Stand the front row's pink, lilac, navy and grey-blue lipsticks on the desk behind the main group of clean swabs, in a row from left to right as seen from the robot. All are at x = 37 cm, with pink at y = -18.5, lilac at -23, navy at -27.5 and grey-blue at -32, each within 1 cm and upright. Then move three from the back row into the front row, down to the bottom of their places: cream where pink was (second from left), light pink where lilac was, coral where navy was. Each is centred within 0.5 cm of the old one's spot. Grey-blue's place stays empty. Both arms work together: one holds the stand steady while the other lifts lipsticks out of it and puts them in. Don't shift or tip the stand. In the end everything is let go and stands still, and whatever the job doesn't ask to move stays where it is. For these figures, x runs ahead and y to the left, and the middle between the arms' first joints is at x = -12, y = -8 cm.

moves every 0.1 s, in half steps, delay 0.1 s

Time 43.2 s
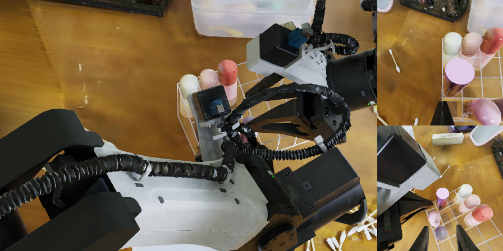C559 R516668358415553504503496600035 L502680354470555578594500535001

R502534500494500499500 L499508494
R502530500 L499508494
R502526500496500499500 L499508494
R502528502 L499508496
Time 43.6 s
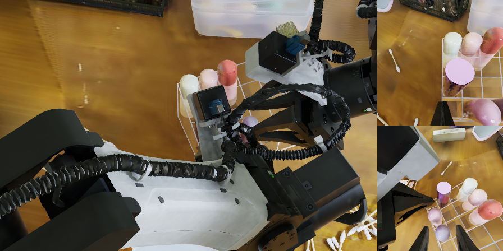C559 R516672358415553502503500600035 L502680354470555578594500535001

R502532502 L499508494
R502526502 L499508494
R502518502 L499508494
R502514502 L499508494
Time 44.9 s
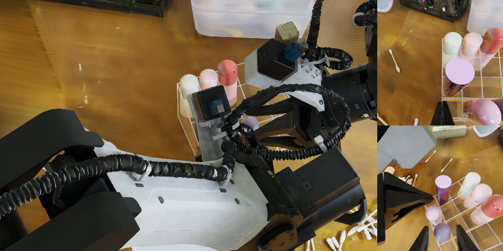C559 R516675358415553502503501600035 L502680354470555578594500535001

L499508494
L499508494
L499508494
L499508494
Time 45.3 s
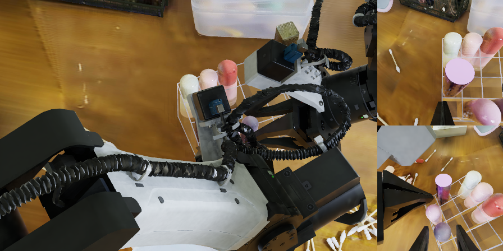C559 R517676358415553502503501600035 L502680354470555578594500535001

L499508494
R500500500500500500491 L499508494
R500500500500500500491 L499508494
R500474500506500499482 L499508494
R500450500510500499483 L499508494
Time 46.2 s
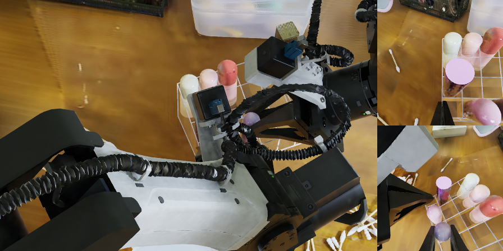C559 R517672358416555503503498600019 L502680354470555578594500535001

R507360503538508501491 L499508494
R514372512543514502490 L499508494
R529406516533528503490 L499508494
R540432523525540506490 L499508494
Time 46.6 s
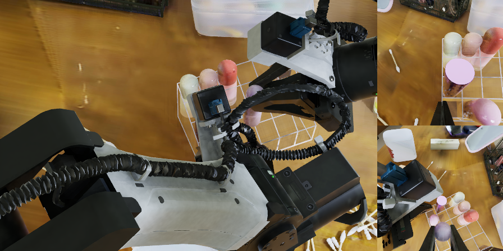C559 R517657357417555512505486599019 L502680354470555578594500535001

R552454527518550510490 L499508494
R559462534514554510490 L499508494
R558458538515556508490 L499508494
R558452540517558506490 L499508494
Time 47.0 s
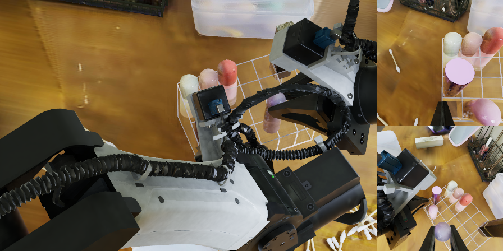C559 R523660356421553529528490595019 L502680354470555578594500535001

R560448538517558506490 L499508494
R563446541517558506490 L499508494
R567446543519560503490 L499508494
R567448541519560503490 L499508494
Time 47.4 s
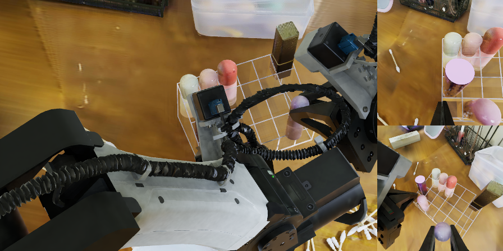C559 R530663357430554546553496585019 L502680354470555578594500535001

R566446539518560501490 L499508494
R568442539520560501490 L499508494
R572442540520562499490 L499508494
R574442538520562499490 L499508494
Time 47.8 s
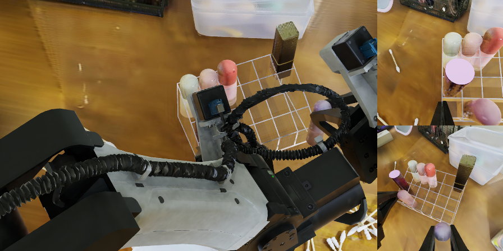C559 R537667358443556560574502568019 L502680354470555578594500535001

R576442538520562499490 L499508494
R578442537522564497490 L499508494
R578440537524564497490 L499508494
R578436539526562496490 L499508494
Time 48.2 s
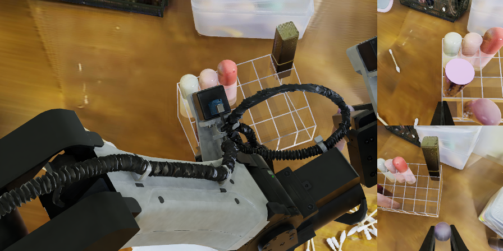C559 R545671359461560570589505545019 L502680354470555578594500535001

R569442543525560494490 L499508494
R561452548527558494490 L499508494
R547464546525548492490 L499508494
R534476542523538493490 L499508494
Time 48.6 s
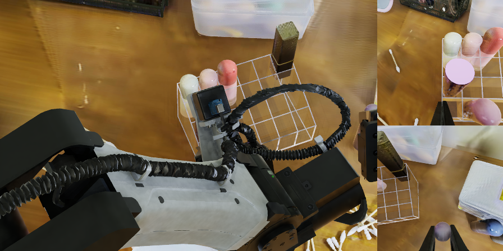C559 R553673361482561577598504520019 L502680354470555578594500535001

R527486536521532493490 L499508494
R525484531520526495490 L499508494
R523476531521520495490 L499508494
R522476529520516495490 L499508494
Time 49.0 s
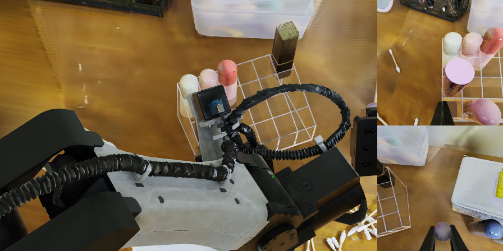C559 R555676363492560580600502509019 L502680354470555578594500535001

R520482527518514495490 L499508494
R518484524515514494490 L499508494
R515490520513512494490 L499508494
R514496516511510494490 L499508494
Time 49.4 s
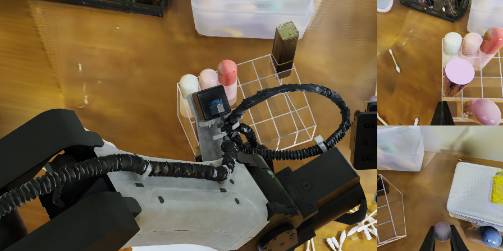C559 R556676366495557582600502505019 L502680354470555578594500535001

R514498514509508495490 L499508494
R513498508507508495490 L499508494
R513498506503508495490 L499508494
R512498502504508497490 L499508494
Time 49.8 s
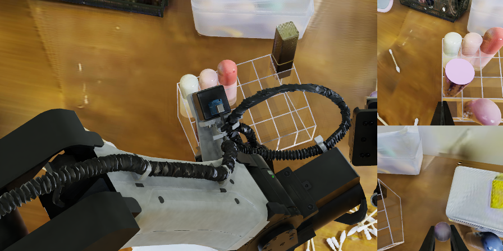C559 R556676367496555584600501504019 L502680354470555578594500535001

R512498502503508495490 L499508494
R512498502503508495490 L499508494
R510498503503506495490 L499508494
R510498501 L499508494
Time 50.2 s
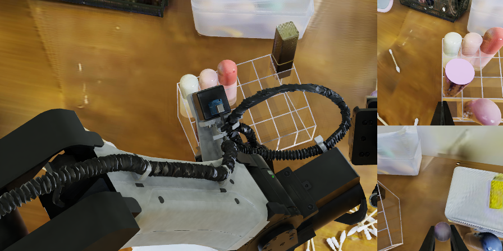C559 R556676368497554584600500503019 L502680354470555578594500535001

R508498501 L499508494
R506498499 L499508494
R504498499 L499508494
L499508494
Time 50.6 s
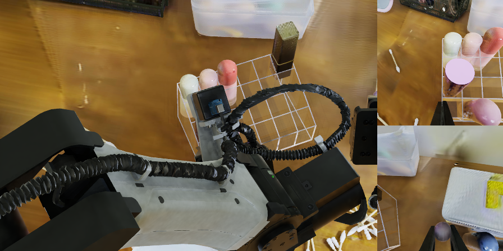C559 R557676368499553585600499501019 L502680354470555578594500535001

L499508494
L499508494
R500498500500500500514 L499508494
R500498500500500500509 L499508494
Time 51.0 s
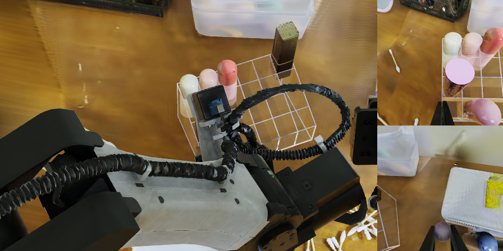C559 R557676368500553585600499501020 L502680354470555578594500535001

R498498500500500502506 L499508494
R497492505 L499508494
R497488507 L499508494
R497488507 L499508494
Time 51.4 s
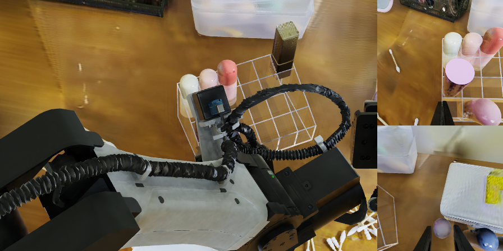C559 R558678367500555584600499500028 L502680354470555578594500535001

R497488507 L499508494
R496458503510498501500 L499508494
R498430498516498500500 L499508494
R498410488520498497500 L499508494
R497394480522498497500 L499508494
R491416481518492497500 L499508494
R486450486512486498500 L499508494
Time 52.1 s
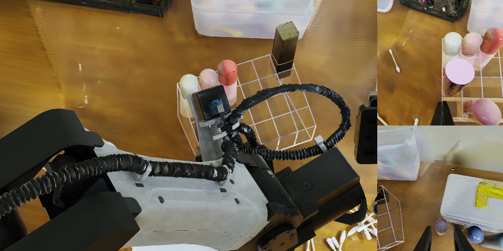C559 R557669366501549587600498500028 L502680354470555578594500535001

R474476488506472499500 L499508494
R462478491506458499500 L499508494
R455468494510448497500 L499508494
R445462498512442496500 L499508494
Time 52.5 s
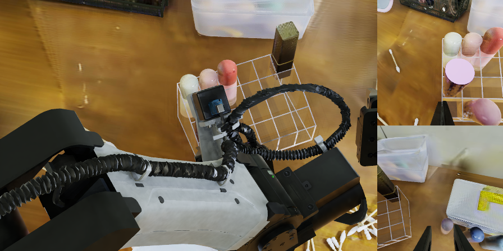C559 R555667364491548587599499511028 L502680354470555578594500535001

R439458501514438496500 L499508494
R438452503516436496500 L499508494
R440454503516434496500 L499508494
R441464500512434496500 L499508494
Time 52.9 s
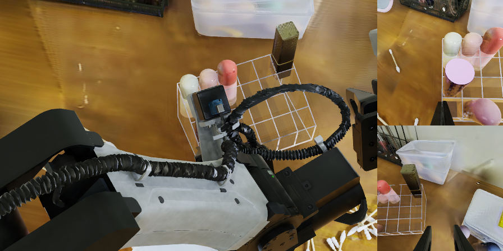C559 R548664364469545584593497536028 L502680354470555578594500535001

R441476496510434497500 L499508494
R440484492507434495500 L499508494
R440484488507436495504 L499508494
R439482487508436497500 L499508494
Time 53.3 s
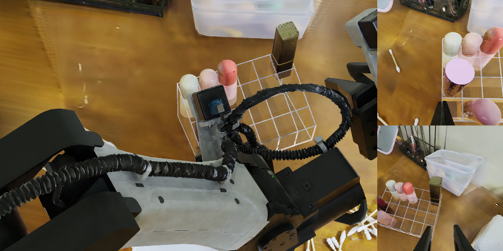C559 R541660366448543574580492560028 L502680354470555578594500535001

R441480486508434497500 L499508494
R439482485506434497500 L499508494
R439484481506434497500 L499508494
R438486475504434499500 L499508494
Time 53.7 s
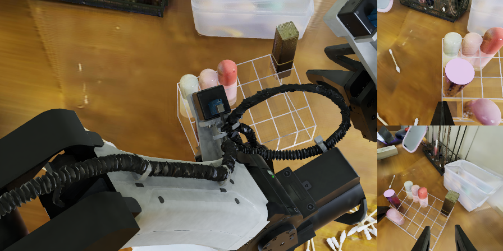C559 R535657368432542560560486579031 L502680354470555578594500535001

R431488470504434499500 L499508494
R428490466502434500500 L499508494
R430492460502434500500 L499508494
R431494457500434502500 L499508494
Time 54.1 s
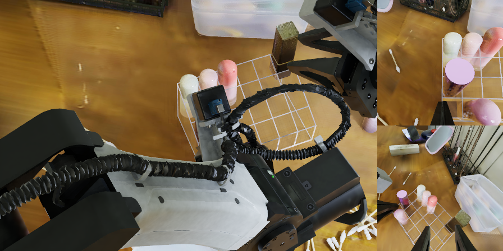C559 R528655369420544541535478591031 L502680354470555578594500535001

R432516437489436506505 L499508494
R434534421479442507505 L499508494
R448532419473456510500 L499508494
R457528425471468512500 L499508494
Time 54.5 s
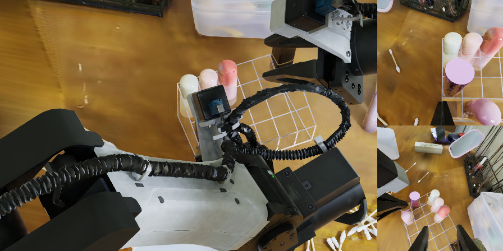C559 R520658367414548518507476597036 L502680354470555578594500535001

R465518438476478514500 L499508494
R469514450478484513500 L499508494
R468514458480486513500 L499508494
R471512464480488513500 L499508494
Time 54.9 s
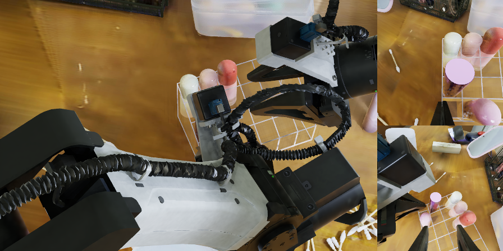C559 R517664360413549505496484599036 L502680354470555578594500535001

R473506469482492513500 L499508494
R476498473482494513500 L499508494
R474496475481496511500 L499508494
R472500476479498511500 L499508494
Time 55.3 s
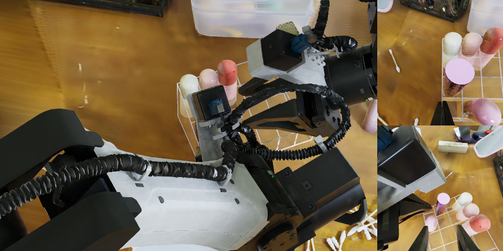C559 R515667358412548500493487599036 L502680354470555578594500535001

R470502476479498511500 L499508494
R475500477481498511500 L499508494
R481500479481500511500 L499508494
R485500480481500511500 L499508494
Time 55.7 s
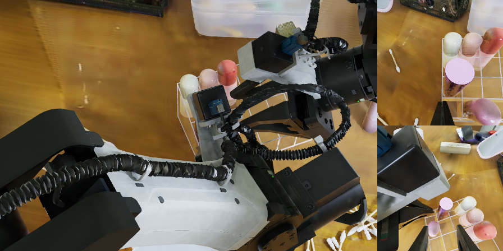C559 R513667358412548498491488599036 L502680354470555578594500535001

R487500482481502511500 L499508494
R487500482481502511500 L499508494
R487500482481502511500 L499508494
R487500482483500510500 L499508494
R490500483485500508500 L499508494
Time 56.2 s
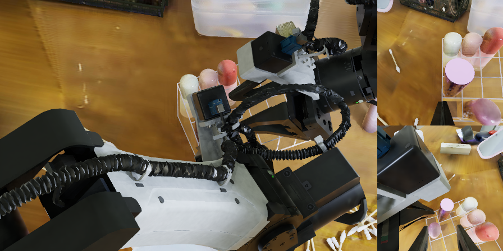C559 R512667357412547497492490599036 L502680354470555578594500535001

R492496487489500506500 L499508494
R495494493495500505500 L499508494
R500494498 L499508494
L499508494
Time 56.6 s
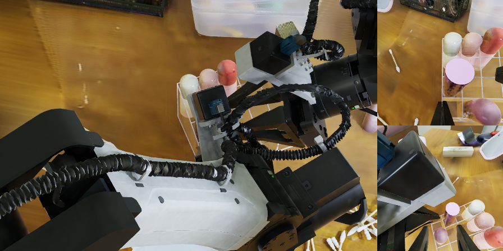C559 R511667355410543495492496600036 L502680354470555578594500535001

L499508494
L499508494
R503502504 L499508494
R503500504 L499508494
R503500504 L499508494
R503500504 L499508494
L499508494
R503500504 L499508494
R503498504 L499508494
L499508494
R500506502 L499508494
R500512502498500498500 L499508494
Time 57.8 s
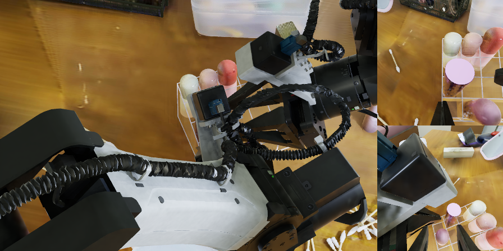C559 R510667355410543494492497600036 L502680354470555578594500535001

R502522502 L499508494
R503530504496500499500 L499508494
R503528504 L499508494
R503524504498500498500 L499508494
R503520504 L499508494
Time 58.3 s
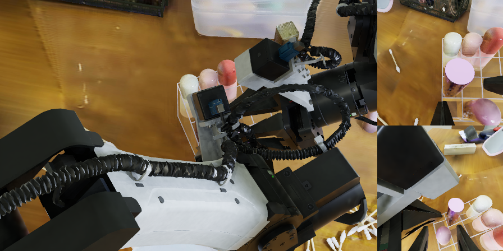C559 R510671355410542493492501600036 L502680354470555578594500535001

R501518504500500500500 L499508494
R501520504 L499508494
R501520506 L499508494
R501514506 L499508494
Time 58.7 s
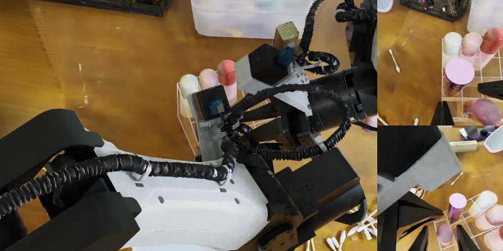C559 R510674354410542492492503600036 L502680354470555578594500535001

R501508506 L499508494
R501504506 L499508494
R501504506 L499508494
R501504506 L499508494
R501504506 L499508494
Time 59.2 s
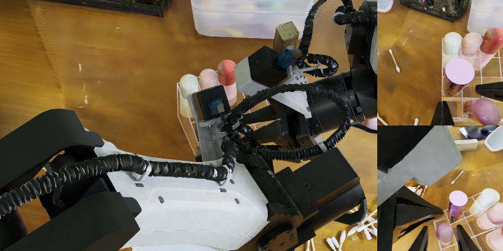C559 R510675354410542492492503600036 L502680354470555578594500535001

R501504504 L499508494
L499508494
L499508494
L499508494
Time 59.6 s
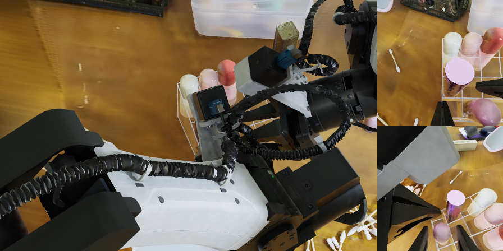C559 R510675355410542492492501600036 L502680354470555578594500535001

L499508494
L499508494
L499508494
L499508494
L499508494
L499508494
R500500500498500498491 L499508494
R500500502500500498491 L499508494
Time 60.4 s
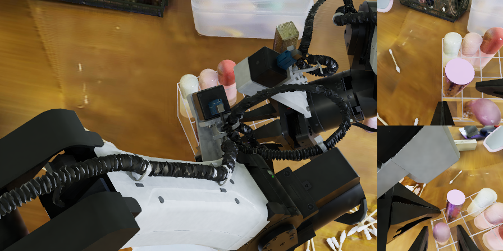C559 R510675355410542493492500600034 L502680354470555578594500535001

R502480502504500499482 L499508494
R502460502508500499482 L499508494
R502430500514500498485 L499508494
R499402496520500497487 L499508494
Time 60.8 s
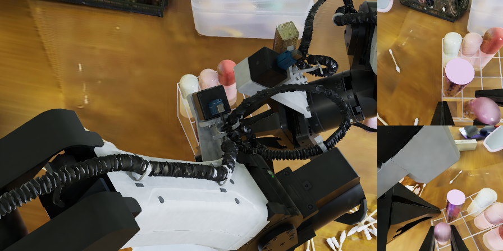C559 R510675355410542493492500600019 L502680354470555578594500535001

R499400496520500497491 L499508494
R508388497522500497491 L499508494
R514390498520500499491 L499508494
R511378505530502500490 L499508494
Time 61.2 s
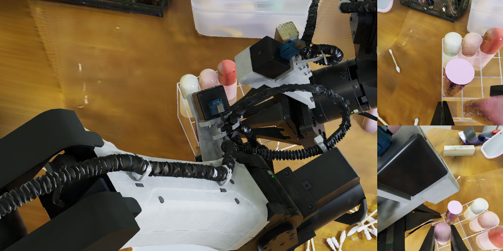C559 R511668355410543494492496600019 L502680354470555578594500535001

R507362509540504498490 L499508494
R505366509542506498490 L499508494
R510382517542516500490 L499508494
R517412522537528503490 L499508494
